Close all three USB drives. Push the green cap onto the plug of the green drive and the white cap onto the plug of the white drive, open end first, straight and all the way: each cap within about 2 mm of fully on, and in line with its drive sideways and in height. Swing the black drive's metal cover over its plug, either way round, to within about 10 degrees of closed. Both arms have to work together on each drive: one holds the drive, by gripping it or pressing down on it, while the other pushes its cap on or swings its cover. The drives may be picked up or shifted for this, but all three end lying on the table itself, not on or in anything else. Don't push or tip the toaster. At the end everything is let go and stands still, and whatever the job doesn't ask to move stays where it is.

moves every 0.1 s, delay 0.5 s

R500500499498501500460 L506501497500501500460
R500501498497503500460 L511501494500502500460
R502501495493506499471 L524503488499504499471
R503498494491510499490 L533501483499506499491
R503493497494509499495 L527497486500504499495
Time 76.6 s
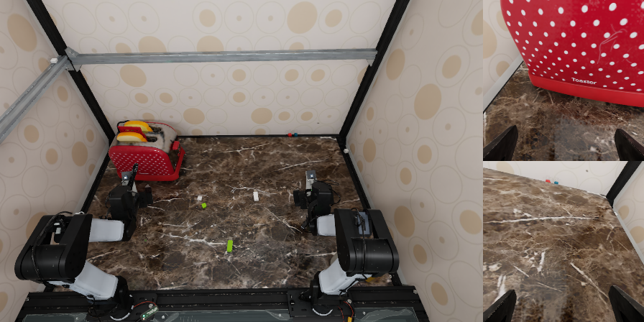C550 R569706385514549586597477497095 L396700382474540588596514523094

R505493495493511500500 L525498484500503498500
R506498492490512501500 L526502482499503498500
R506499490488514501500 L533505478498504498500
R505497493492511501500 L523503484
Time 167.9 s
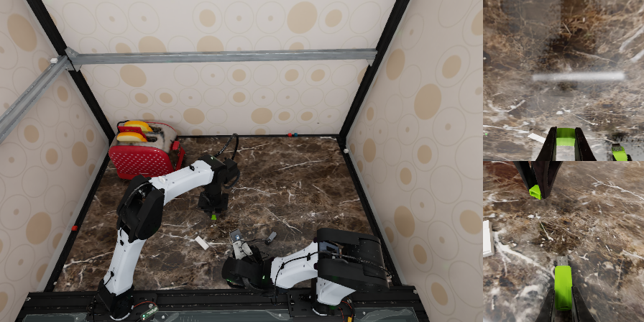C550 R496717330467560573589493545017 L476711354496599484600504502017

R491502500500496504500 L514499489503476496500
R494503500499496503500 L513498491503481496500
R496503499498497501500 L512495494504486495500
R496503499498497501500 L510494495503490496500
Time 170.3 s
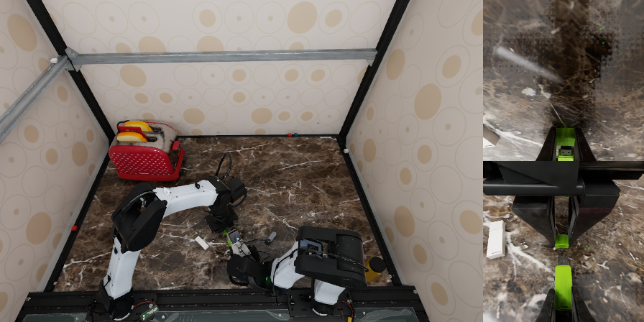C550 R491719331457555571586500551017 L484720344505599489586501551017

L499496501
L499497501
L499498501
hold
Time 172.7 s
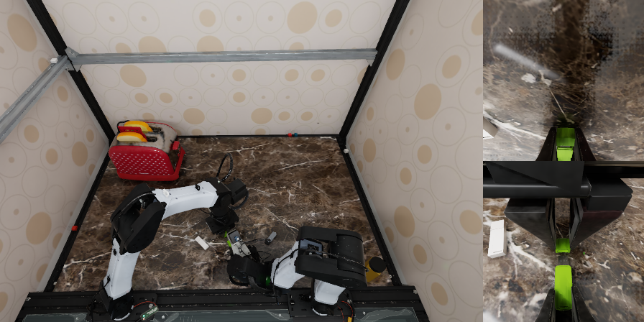C550 R491719330456555571585501552017 L485719342506599488586501552017

hold
R501501500500500499490
hold
R501501500500500500504
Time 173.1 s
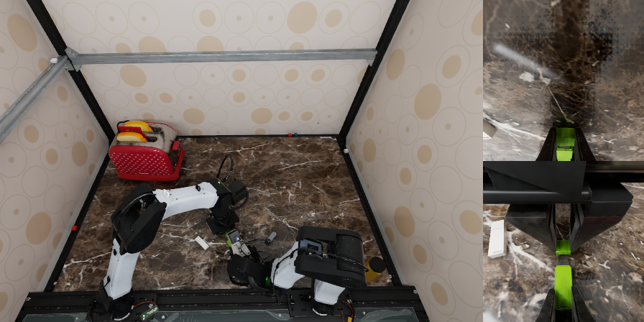C550 R491719330456555571585501552017 L486719342506599488586500552017

hold
hold
R500501500500500500490
hold
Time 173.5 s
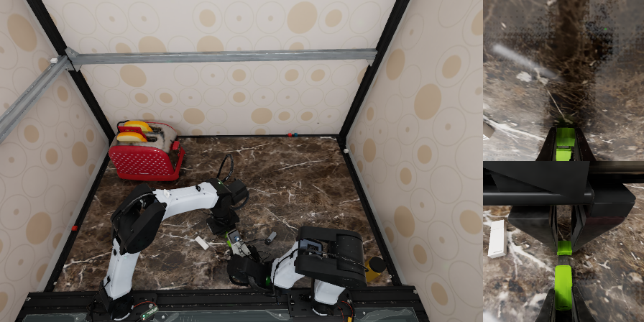C550 R491719330456555571585501552017 L486719342507599489586500552017

R501501500500500500504
L499501499
R501501500500501499490
L499501498
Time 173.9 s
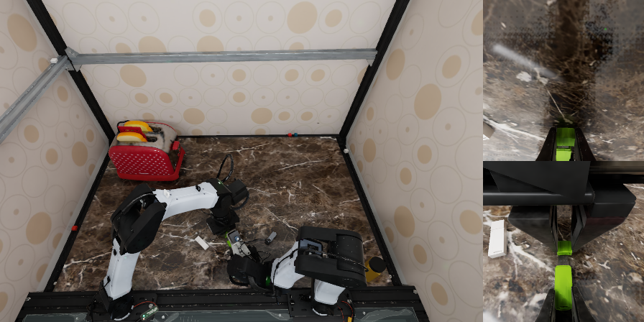C550 R491719330456555571585501552017 L486719342507599489586500552017

R501501500500501500504 L499501498
R501501501 L499501498
R501501501500501500490
R502501501
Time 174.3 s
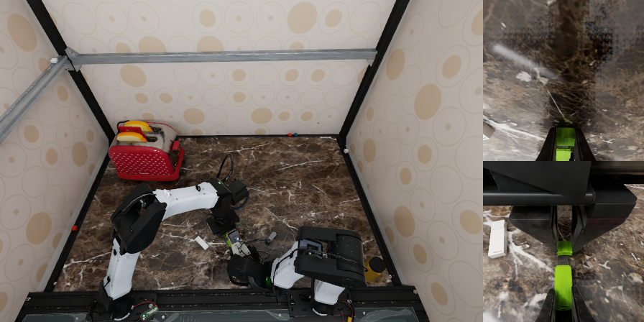C550 R491719330456555571585501552017 L486719342507599489586500552017

R501501501500501500504
R501501500
hold
R501501500500501500490
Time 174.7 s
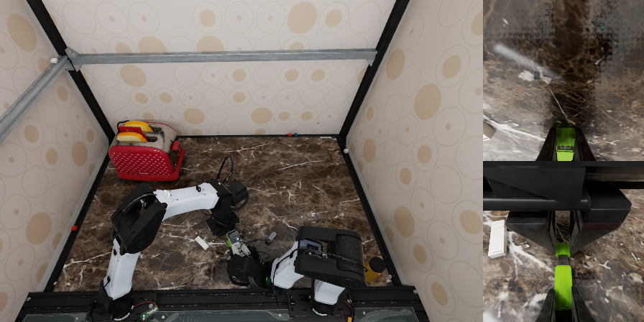C550 R491719330456555571585501552017 L486720341506599488586501552017

R502501501
R502501501500501500504
R502501501
hold
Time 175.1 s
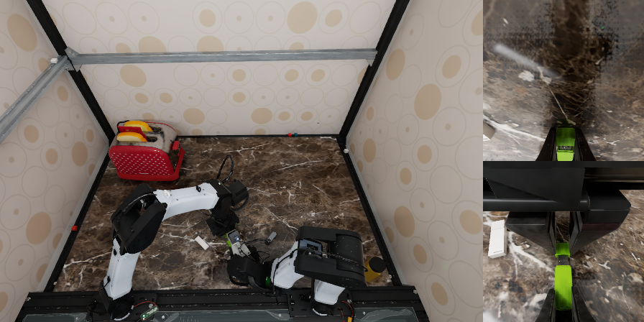C550 R491719330456555571585501552017 L486720341506599488586501552017

R501501500500501500490
hold
R501501501500501500504
R502501501
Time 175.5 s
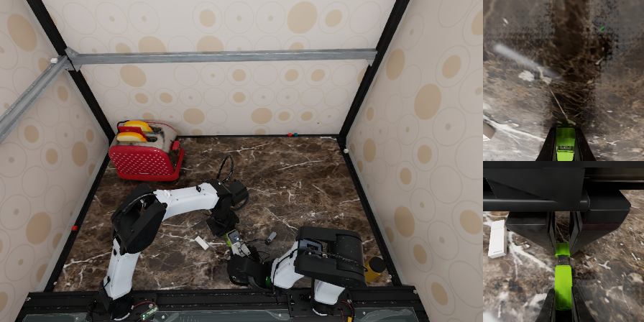C550 R491719330456555571585501552017 L486720341506599488586501552017

R502501501
R501501501500501500490
R501501501
R501501500500501500504 L501500499
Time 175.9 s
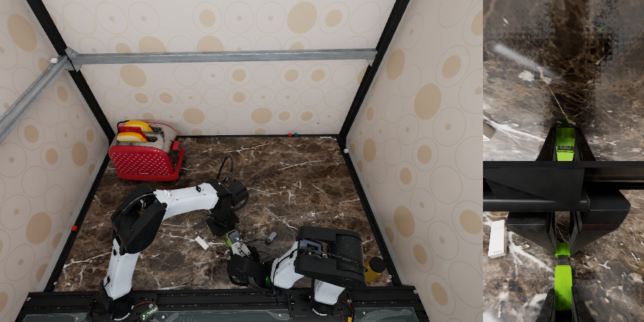C550 R491719330456555571585501552017 L486720341506599488586501552017

hold
L501500498
R502501501500501500490 L502500497
R502501501 L502500497
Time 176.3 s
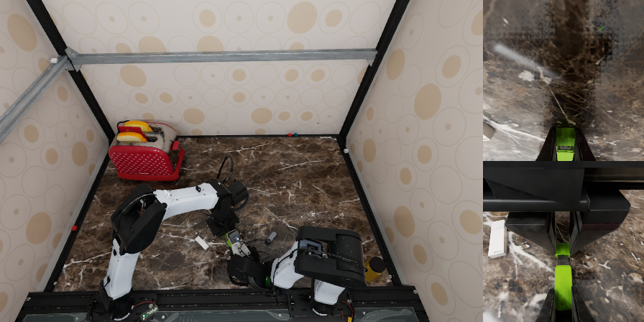C550 R491719330456555571585501552017 L486720341506599488586501552017

R502501501500501500504 L502500497
R502501501 L502500497
R501501501 L501500497
R501501500500501500490 L501500498
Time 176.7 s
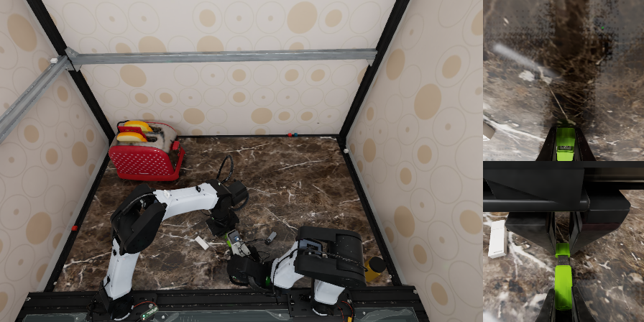C550 R491719330456555571585501552017 L486720341507599488585500552017

hold
R501501500500501499504
R502501501
R502501501
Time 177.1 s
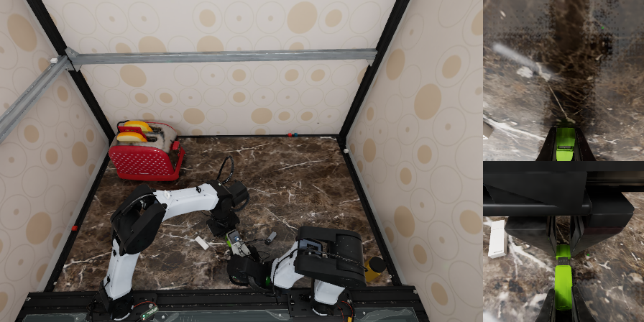C550 R491719330456555571585501552017 L486720340507599489585500552017

R502501501500501500490
R502501501
R502501501500501499504
hold
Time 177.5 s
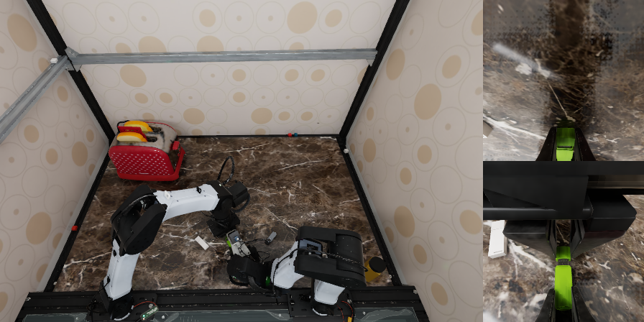C550 R491719330456555571585501552017 L487720340507599489586500552017

hold
R501501500500501500490
hold
R502501501500501500504
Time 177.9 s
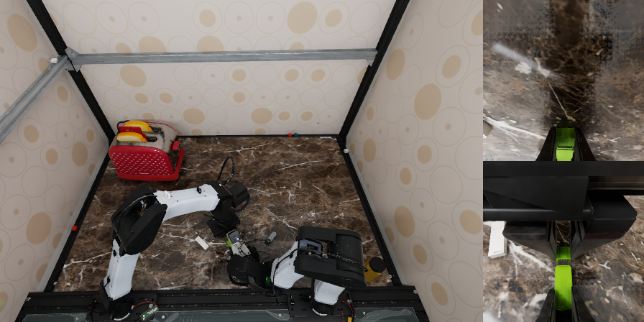C550 R491719330456555571585501552017 L487720340507599489586500552017

R502501501
R501500500
R500499500501501500490
R501498500
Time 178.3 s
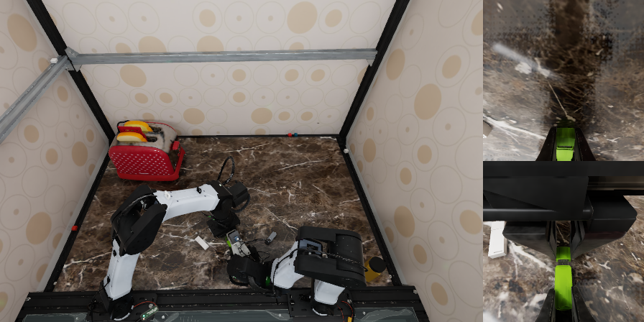C550 R491719330456555571585501552017 L487720340507599489586500552017

R501498500502501501504 L500500499
R500497500 L501500498
R500498500 L502500496
R500498500502501501490 L503500493499500500500
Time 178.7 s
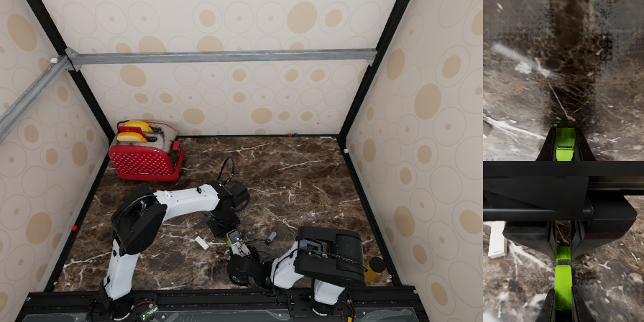C550 R491719330456555571585501552017 L487720340507599489586500552017

R501498500 L504500492
R500498500502501501504 L505500491
R500498500 L504500492
L504500493499500499500
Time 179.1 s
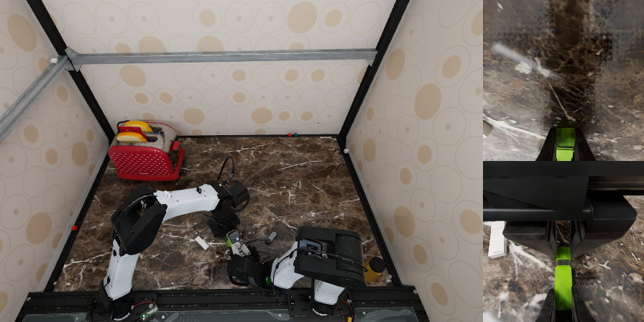C550 R491719330456555571585501552017 L487720340506599489586500552017

R500499501501501501490 L503500495
L502500496
R500500501501501501504 L502500496
L502500497
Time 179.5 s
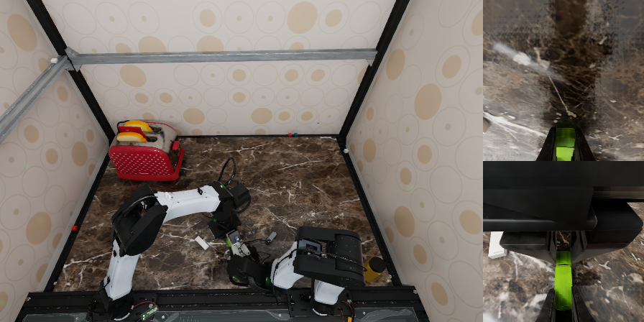C550 R491719330456554572585500552017 L487720339506599488586501552017

L502500497
R500500500501501500490 L502500497
L502500497
R501500500501501500504 L502500497
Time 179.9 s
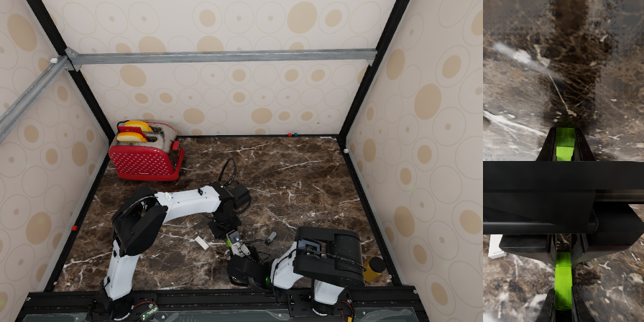C550 R491719330456554572585500552017 L487720339506599488585501552017

L502500497
L502500497
R501500500501501500490 L501500497
R501500500501501500504 L501500497
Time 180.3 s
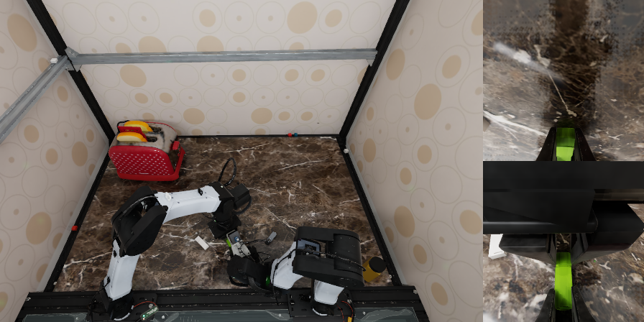C550 R491719330456554572586501552017 L487720339506599488585501552017

L501500497
L501500497
R501500500501501500490 L501500497
L501500497
